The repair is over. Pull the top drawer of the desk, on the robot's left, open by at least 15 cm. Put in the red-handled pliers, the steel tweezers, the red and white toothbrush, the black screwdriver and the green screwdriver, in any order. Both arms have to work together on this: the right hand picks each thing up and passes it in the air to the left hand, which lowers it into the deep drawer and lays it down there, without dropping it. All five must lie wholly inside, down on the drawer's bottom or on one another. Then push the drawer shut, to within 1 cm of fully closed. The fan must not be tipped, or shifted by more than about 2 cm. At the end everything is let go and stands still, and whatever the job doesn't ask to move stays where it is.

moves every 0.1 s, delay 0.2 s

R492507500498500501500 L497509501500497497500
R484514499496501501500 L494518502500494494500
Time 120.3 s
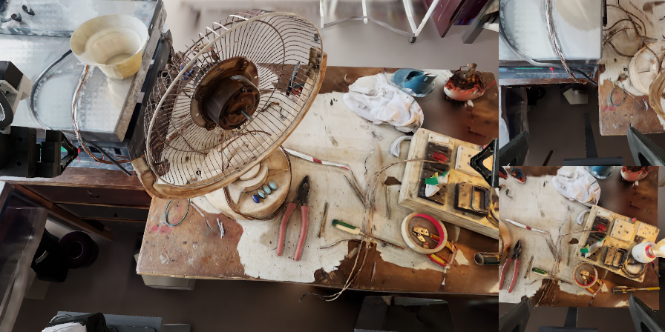C563 R592603307496586551600505500092 L420601311507588548600494495092

R466528498492502502493 L487537504501487486460
R453538497490505502493 L484551505502481478460
R444546494489508502500 L483564504502477472460
R443548493490511501500 L485570505503476468471
R443549492492514499500 L487571504505476466483
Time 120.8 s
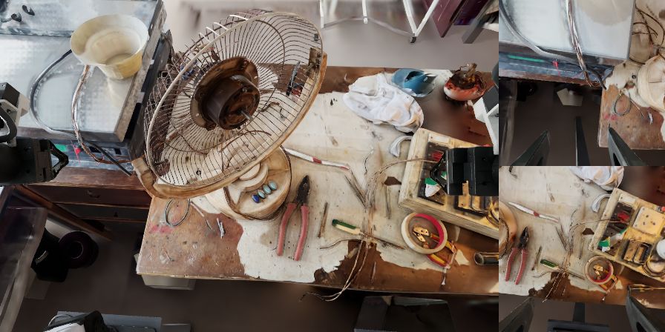C563 R575617306491592538600508504085 L412619314510586550597480515041

R444550493493515498500 L488570503507476465500
R444554494495517497500 L489569502508477464500
R444556494496517496500 L489570501508477463500
R444556493499518496500 L490573499507478463500
R445555493502519496500 L490573498508479464500
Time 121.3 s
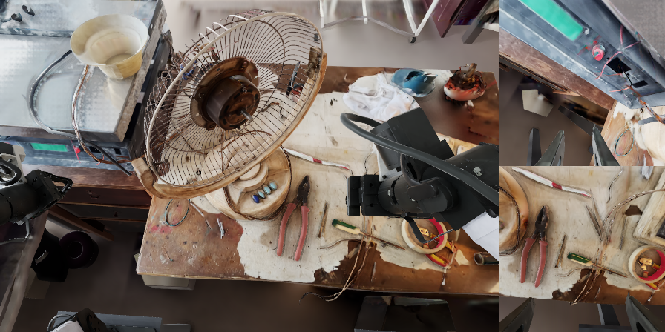C563 R547640303496596528600505498085 L399651317519574565572444542025

R448553492504520498500 L490572497508480465500
R450551493506520499500 L490573496508480465500
R464538495506518499500 L489572498509481466500
R475528496506515499500 L488572500509482467500
R490512501506511500500 L485570505512485468500
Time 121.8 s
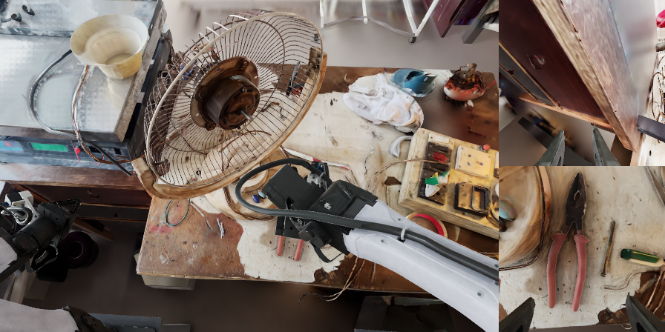C563 R523663299502595530599503484085 L387683319519555582536419546025

R497504502504507499500 L479567510515488470500
R502501503503505499500 L477553519517492475500
R501500502502503499500 L482542523516496478500
R501500502502502499500 L493524523511500483500
L500513519505502486500
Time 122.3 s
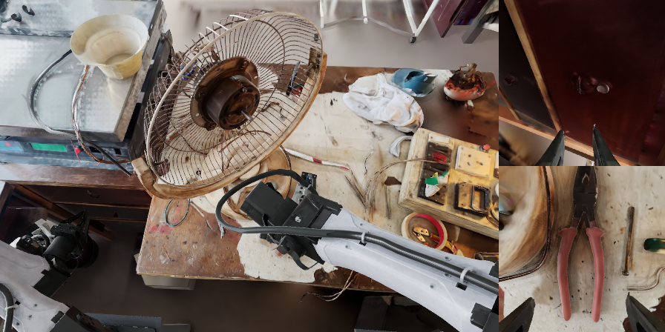C563 R520666299504594533597504475085 L376711323514532594505405531025

L503502512503502491500
L505499508503503496500
L506501504502503497500
L505501502501503498500
L505500503502503499500
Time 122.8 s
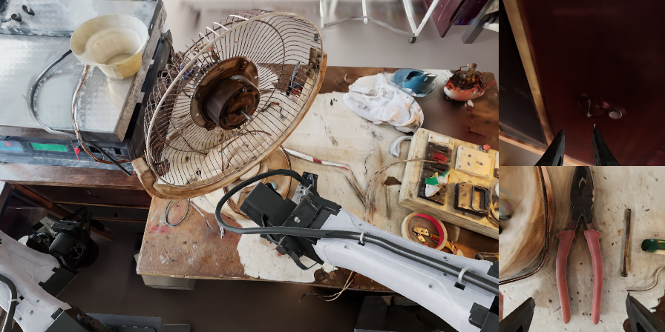C563 R521666299506594534597503474085 L374714327516527595494404528025

L505500503502503499500
L505501502
L503500501
hold
hold
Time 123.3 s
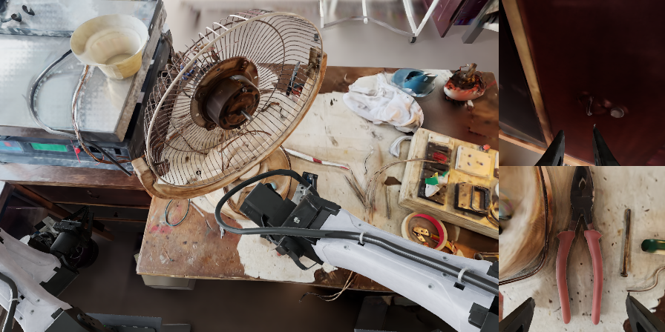C563 R521666299506594534597503474085 L375715327518525595493404527025

hold
hold
R504514499498500498494 L503503509501501500500
R508527499497500496494 L506505518503503500500
R511535500497500496500 L508505526503503499500
R512535503497500496500 L507504528503502498500
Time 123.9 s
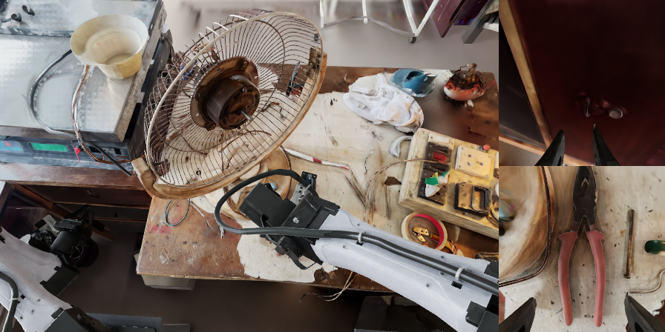C563 R520669300506594534597503474080 L376715330520523595496403524025

R506521505499500499500 L501501522
R503510507500499500500 L496499516499497498500
R501501506501499501500 L494499510499496499500
R502498505 L494498509499496500500
R504498504 L494499509499496501490
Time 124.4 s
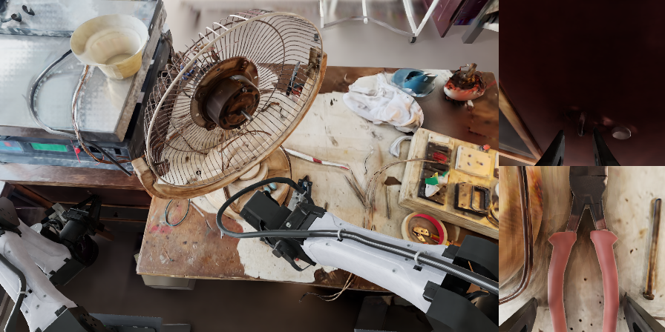C563 R520677301506594535597503474080 L378715336525519595494402521025

R504499503 L493499509499497502490
R504498504 L494499508499497502495
R504498504 L494499508499497502500
R504498504 L494499508499497502500
R504498504 L494499507499497502500
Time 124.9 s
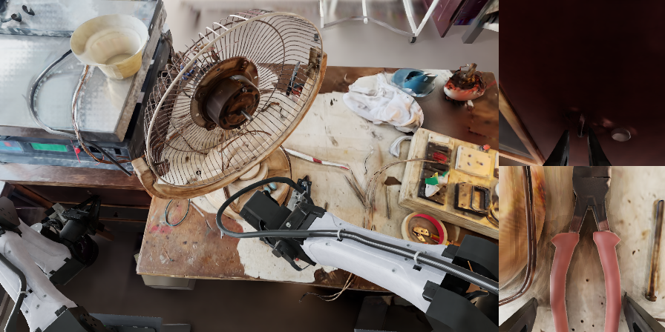C563 R520677301506594535597503475080 L378715336525519595493403521016

R503498503 L494499507499497502484
R501498502 L494499507499497502484
R500498502 L494501506498496502494
R500498502 L494500506499496502493
R499498501 L494500506499497502493
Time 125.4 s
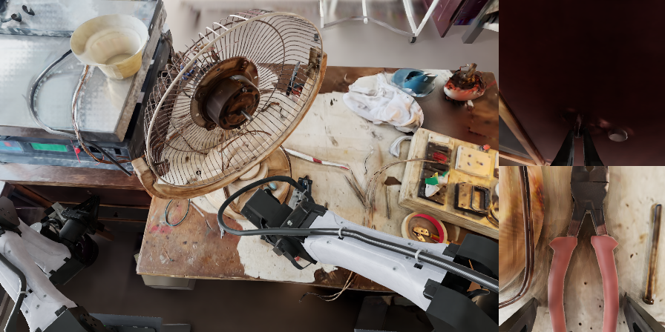C563 R521677302506594534597503475080 L378714336525518595493402521007

R498499500 L494501502499496502493
R498499500 L494500499499496502493
R498499500 L493501489498496502493
R498499500 L493501480498496502493
R498499500 L493500465497495503493
R498499500 L492500452496494504493
R498499500 L492500440494492505493
R498499500 L492500437494491506493
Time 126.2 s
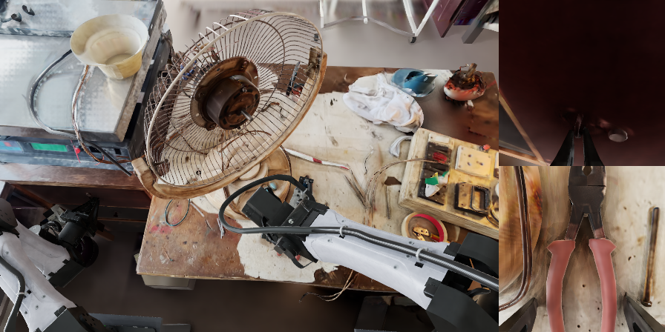C563 R521677302506594534597503475080 L378714331524520595492403522007

R498499500 L492500437493491507493
R498499500 L491499438493491509493
R498499500 L491499438494491511493
L491499438494492513494
L491499438494493515494
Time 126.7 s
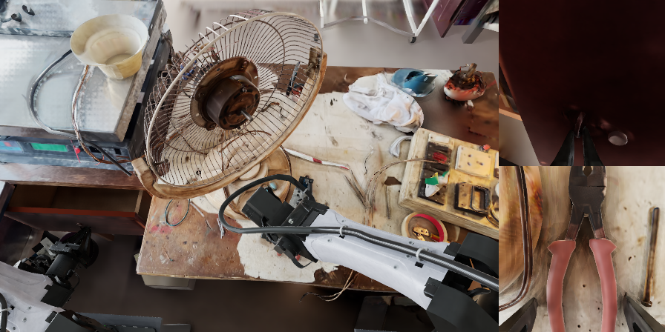C563 R521677302506594535597503475080 L377714308516526595485405529007

L490499438494494518494
L490499441494495520494
L490499444494497522494
L490500454494500523494
L490500461494502523494
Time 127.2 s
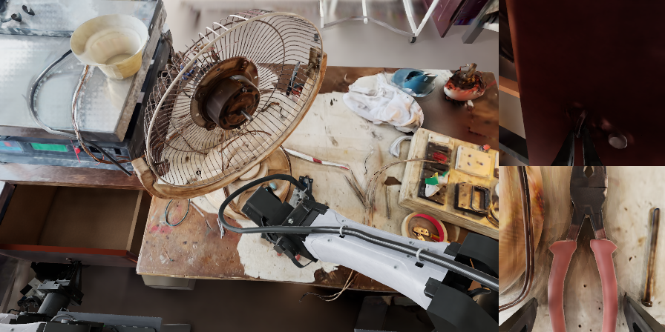C563 R521677302506594535597503475080 L375714284505532595478408532007

L491500471494504522494
L491500478494504521494
L493500486494505519494
L495500490495505516494
L495499492495505515494
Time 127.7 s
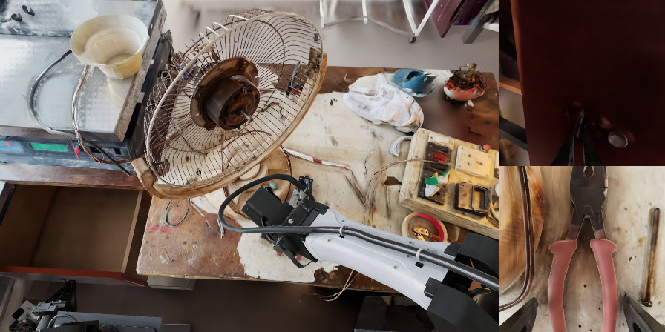C563 R521677302506594535597503475080 L375714275500534594483407533007

L494499492495504514494
L495499492495504513494
L495499492495504512494
L494499493496503512494
L494499495497503511494
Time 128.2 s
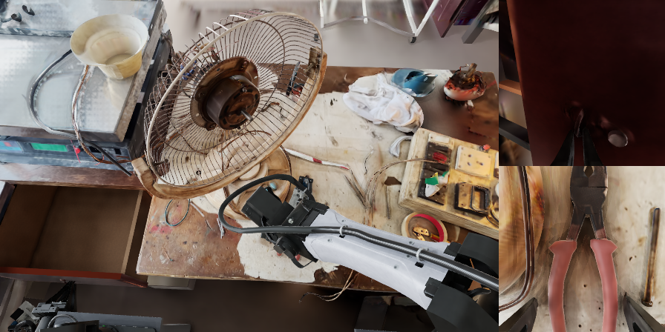C563 R521677302506594534597503475080 L375714275501535594486407535007

L495499497498503510493
L496499498499502508493
L497499500501502507493
L497499500501501505493
L497499501501501504493
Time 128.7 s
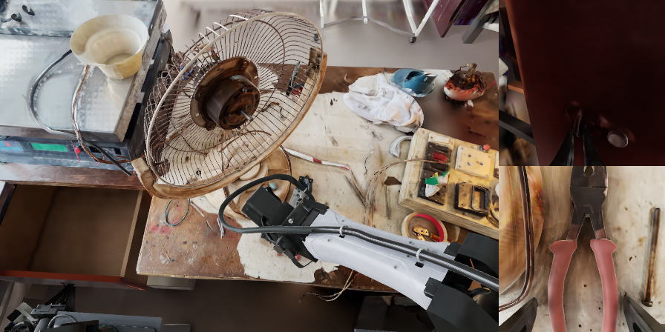C563 R521677302506594534597503475080 L375714273500539592492408539008

L497499501
L497499501
L497499501
L497499501
L497499501
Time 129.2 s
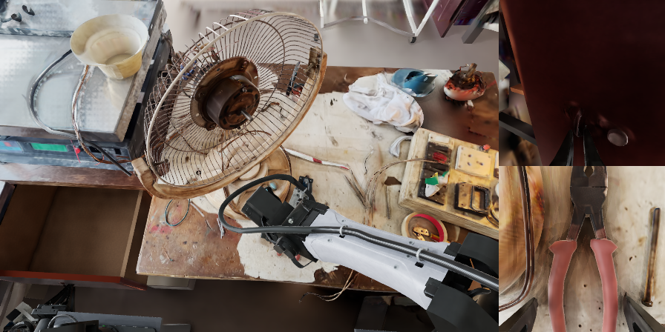C563 R521677302506594534597503475080 L375714273501539592495408539008

L497499501
L497499501
R500500500500500500460 L497499501501499500516
R500500500500500500460 L497499501501499500516
R499492499500500501460 L499497497501498497513
R499485498501500501460 L513494496503497487500
R497467492502500504460 L521486489500497483500
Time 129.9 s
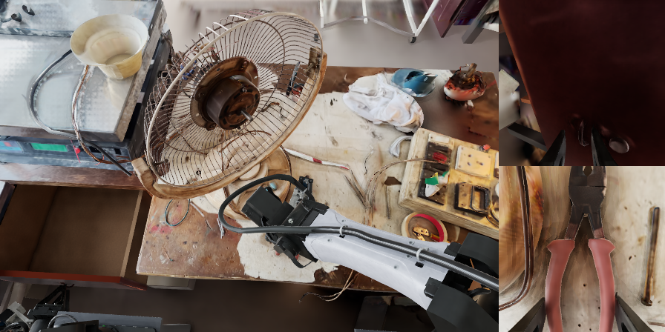C563 R521677302506594534597503475062 L371714272497540592509409540023

R493449489505500508490 L521479483497498483500
R484436482513500521490 L528466481490501480500
R477431477519500532490 L539458483485505476500
R482439464520499539490 L547448490480512476500
R490453455517499541490 L550444495476517478500
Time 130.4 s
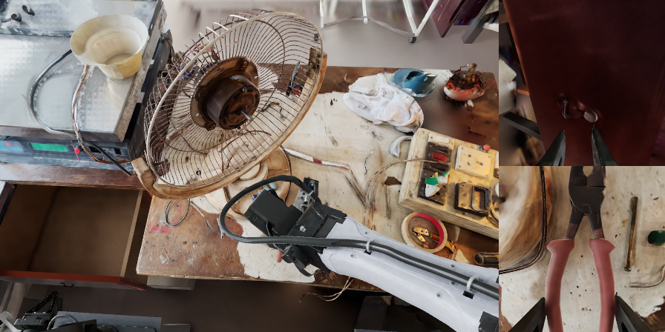C563 R517661295490591540595520478062 L375701266503544590497410544023

R492461453513497542490 L545443504472524487500
R492462454511496543490 L542443513470529492500
R492461456508495544490 L544448520470530497500
R493462457506494544490 L544453521470528502500
R496463458503492544490 L550457518472523505500
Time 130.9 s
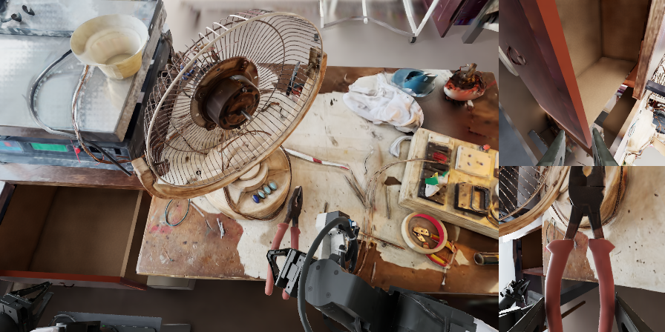C563 R509640276437556554564577496062 L388671273533569565523427565023

R497464458501491544490 L557460514474518506500
R496468464499492538490 L567465505479512504500
R494474470497492532490 L571468499483507503500
R494486483497496520490 L574471493490504500500
R494497492498499510490 L575472490494502497500
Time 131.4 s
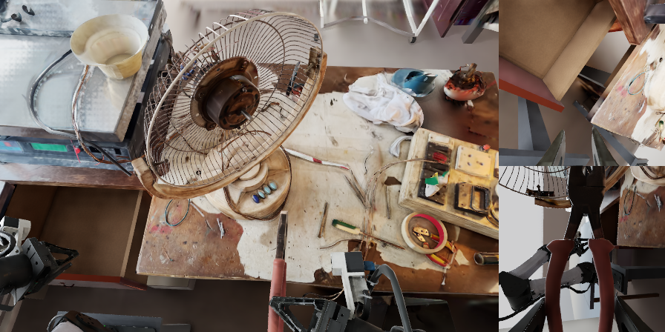C563 R504621259409503542505600505062 L414651282538585536567448553023

R496504498499501503490 L576473484499502490500
R499504500 L576473479501502484500
R502502501 L575474476503503475540
R502500501 L574476473502505468540
L571482469493506462540
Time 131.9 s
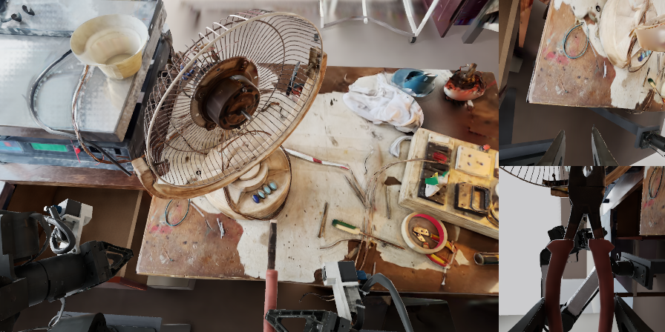C563 R502620256409498541499600502062 L448634278554572543576436511044

L567487469486507460527
R502501500 L562488480479505460516
L559491491473503461500
L555494512469498467500
L555501528466496473500
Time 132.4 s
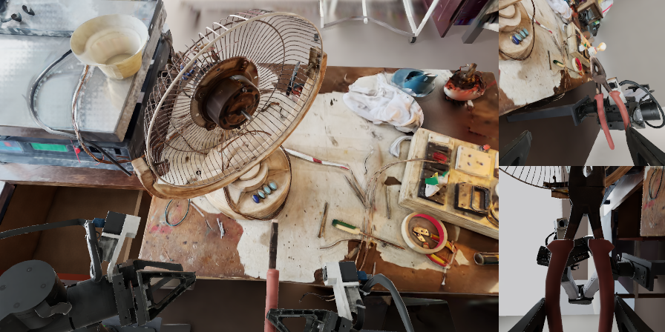C563 R502621257409497541498600502062 L476613266595513528521406474089

L556518533466495485500
L557531529468496495500
L547535520473496500500
L537528516479495501500
L524518513483495501500
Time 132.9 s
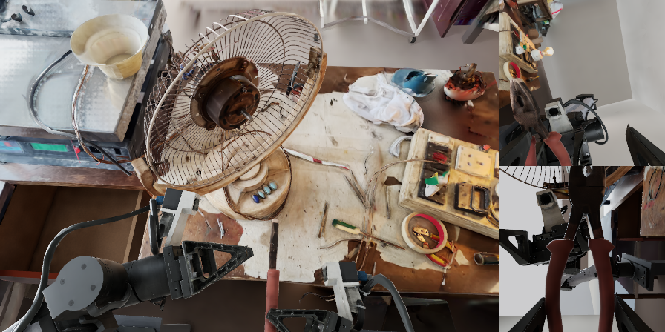C563 R503621257409497541497600502062 L499608273597488522490401488089

L515511510486495500500
R497499495500496501490 L511521505485498503500
R497499493500495501490 L510533502483501507500
R496499493499495501490 L509532501483502507500
R496498493500495500490 L507528500484502506500
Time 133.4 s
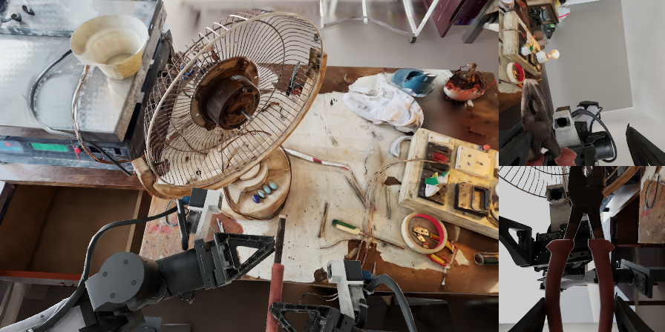C563 R504621259411496546498600503062 L503610276596488527490401491089

R497497493500495501490 L507526500485502505500
R497496494500496501490 L506525500485502505500
R498497496500497501490 L506525500485501505500
R498497498 L506524500485501505500
R499497500 L505521500486501504500
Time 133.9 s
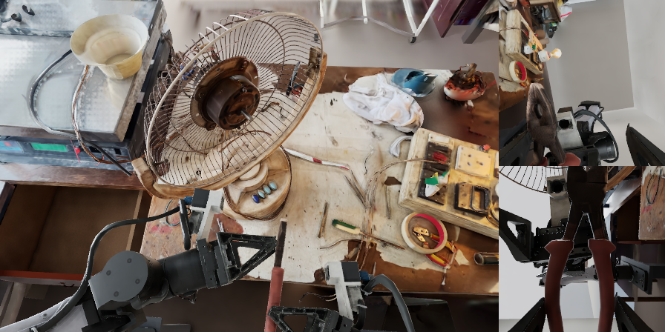C563 R503622257409497542498600503062 L504611276596490526492401493089

R502498504 L503513500490501502500
R504499510500507500490 L500501500494500499500
R504499511499507500490 L499500500496499499500
R504500510499507499490
R503499509500506500490
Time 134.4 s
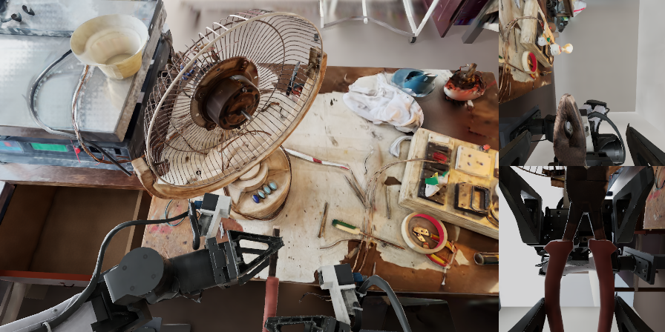C563 R502621254407495536496600503062 L506617276597498525497400505089

R503499508500505500490 L498500502
R502497505500503501490 L499500502
R501497503
R500498502
R500498501
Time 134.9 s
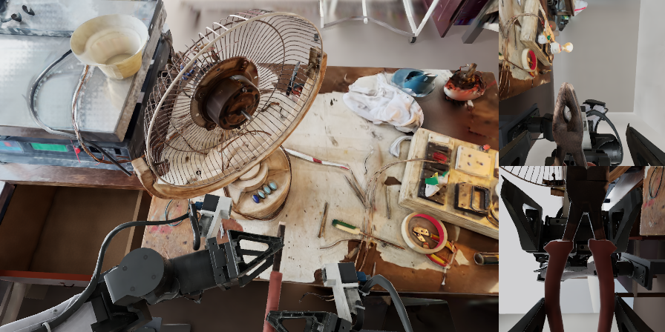C563 R502621256409497541498600503062 L506617276597498525496400506089

R500497499
R500497499
R499498499
hold
hold
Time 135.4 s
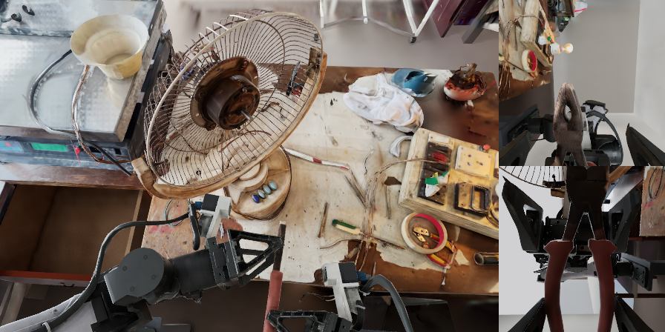C563 R503621256409496541497600503062 L506617276597498526496400506089

hold
hold
L505504499501500500487
L511507499501500500487
L511509499500500501492
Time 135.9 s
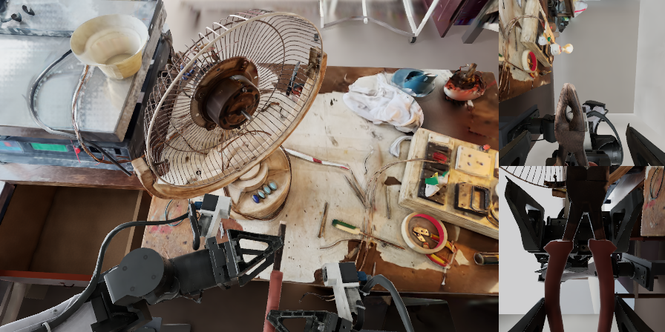C563 R503621256409496541497600503062 L506616276596497526495400505084

L506508500
L502501501500500501460
L502499500500500500460
L502499500500500500460
L502499500500500500463
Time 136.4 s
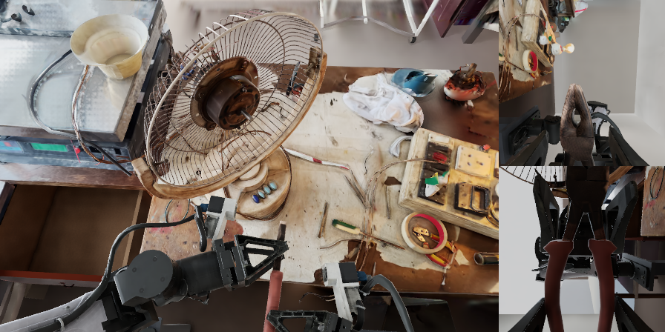C563 R503621256409496541497600503062 L508619276597498526496400506037

L502499500500501500472
L502499500500501500472
L502499500500501500472
R500500500500500500522 L502499500
R500500500499500500522 L502499500
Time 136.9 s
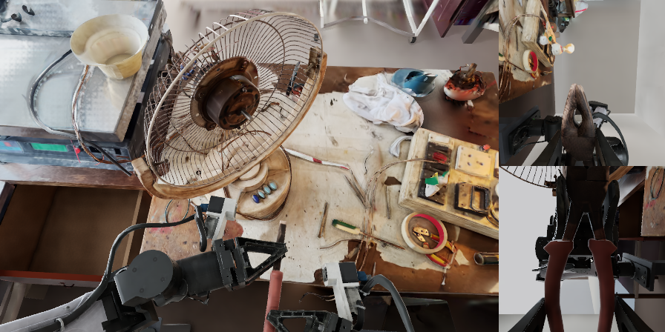C563 R502621256409496541497600503062 L508619276596498526497400506029

R500500500500500500519 L502499500
R501505500 L500494500
R500505500 L500494500
R500505500 L500494500
R507505500 L494495499
R514505500 L488496499500500499490
R522509506503502493500 L472507495494498504490
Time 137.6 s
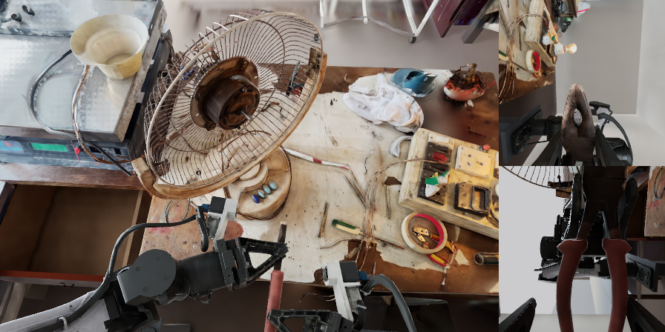C563 R503620256409495541496600503083 L508621276597500526499400506029

R527514513506504488500 L458521493487496508490
R523521526513505477460 L447538493479492514490
R517525534518505469460 L444546495474488517490
R513529539520501462470 L440547503474484520490
R511535541520498456489 L438545511477482522490
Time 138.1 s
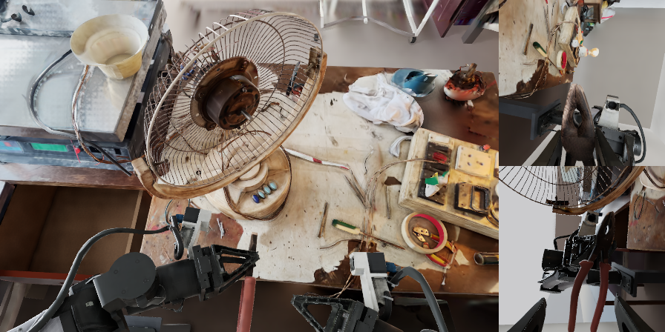C563 R514621265414506550514598511045 L492632274591527530520405525029

R513540544517492452495 L436537520481481522490
R515541545515488451500 L439524525485483521490
R518542548512481452500 L440514528488486519490
R520542549510476453500 L440516527487489519490
R524543552508470456500 L437520525486491517490
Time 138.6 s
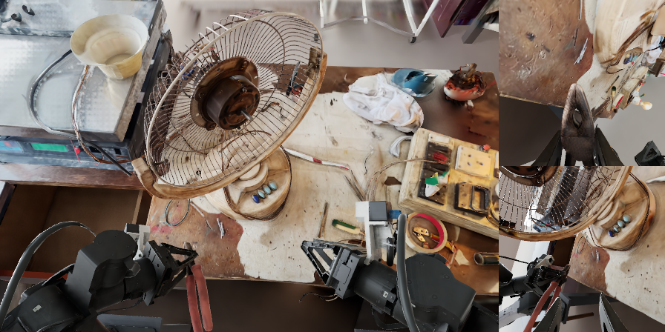C563 R522632288431545557567570525034 L463652283558571539538434565029

R526543553507464459500 L436522524485493515490
R529544555506459465500 L435524523486494511490
R529541555506455470500 L434526522486495509490
R529541555507452475500 L433531518487496506490
R529542555507449480500 L432533518488497504490
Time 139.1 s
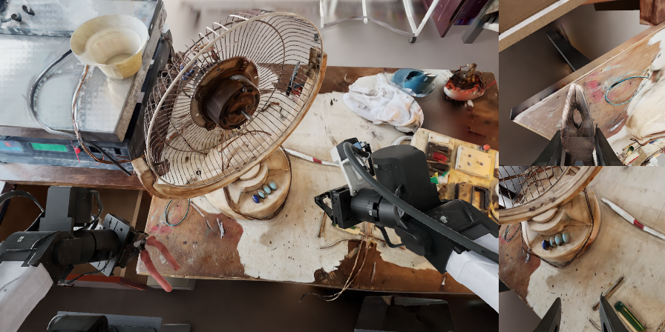C563 R535648316449577538581529551034 L433665295532591525532465588029

R528541552508450485500 L432538517491498503490
R527540549509451488500 L432541516492498502490
R519533534507459493500 L435544512494499502490
R513527522506467496500 L437547510496499502490
R505519505502479499500 L441548508497499504490
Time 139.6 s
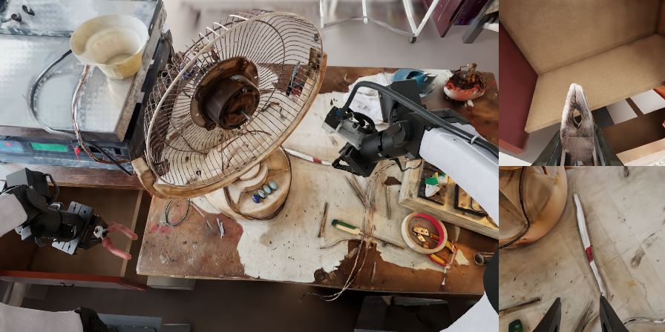C563 R547661342453586518547507588034 L404682305526595514523480595029

R501515496499487500500 L445548505497499505490
R499513489496493501500 L452547501497499510490
R500515489494497502500 L456548498497499514490
R500516488493498502500 L465548491494497523490
R500516488493499502500 L471550484492495529490
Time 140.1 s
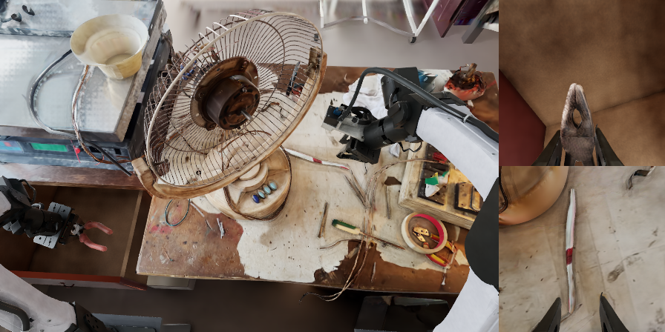C563 R548662346453586517531499595034 L379702312514598516522481596029

R500514490494500502500 L485547471488493534490
R501510492495500501500 L502547457483491534490
R501508492496500501500 L510537454483491527490
R500506494 L506525456485490522490
R500504495 L500511465489491515490
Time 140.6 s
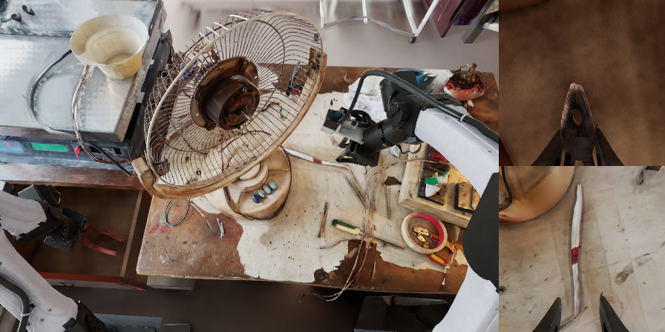C563 R548665344451586512529504595034 L373721312471595515527493596029

R500504496 L498503474492492510490
R500503497 L500500478494494506490
R500501499 L502501481495496504490
L503502481495497503490
L504502481495497502490
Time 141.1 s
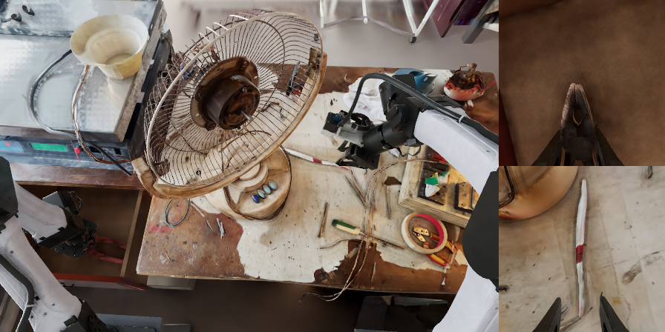C563 R548666342450586510529506595034 L372723308460591508522501598029

L504502484495497502490
L503501490497498501490
L502501495
L501501496
hold
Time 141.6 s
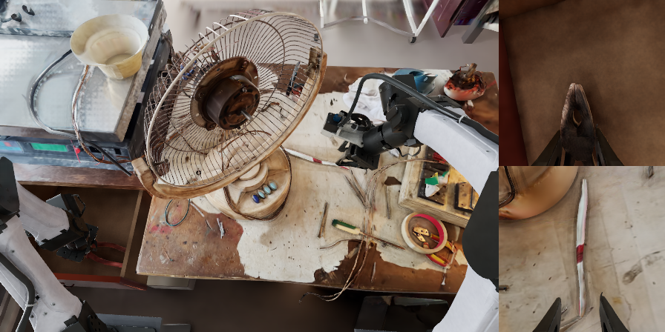C563 R548666342450586510529506595034 L372724304458590504519505598029

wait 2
R495514496498501499500 L500507500
R490529492496501499500 L499514502
R486537494496501499500 L499519503
R483538497496501499500 L495518508
R486523503499501499500 L494510510503500501490
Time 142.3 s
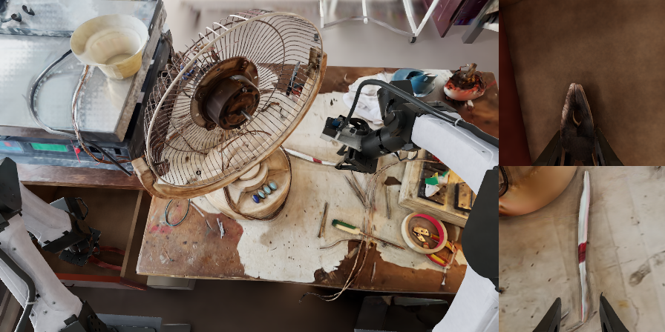C563 R547673341450586509530507595034 L374728301459591500519509598029

R491509508501502499500 L496505508503500501490
R495503507501502498500 L495499508503500501490
R497501506501502498500 L495498509503500501490
R497501506 L496498508503500501490
R497501505 L496498508503500501490
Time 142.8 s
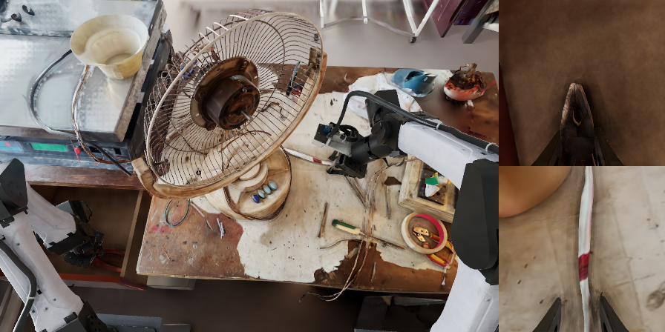C563 R545677342450586510531507595034 L374731301459591501519508598029

R497501505 L496498508503500501490
R497501505 L496498508
R497501505 L496498508
R497501505 L497498507
R497501504 L497498506
R498501503 L497498505
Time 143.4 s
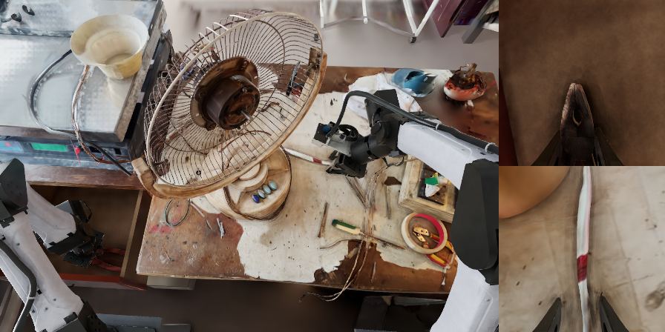C563 R544677343450586511531506595034 L374731302458591501519507598029

R498501503 L498499504
R499501502 L499499503
R500500502 L499499502
hold
hold
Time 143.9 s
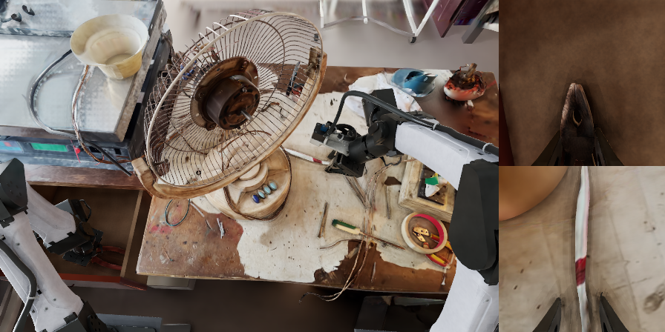C563 R544677343452587511532506595034 L373731303458591502519506598029

hold
hold
hold
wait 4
R500500500500500500466 L500499501500500500515
R500500500500500500466 L500498500500500500515
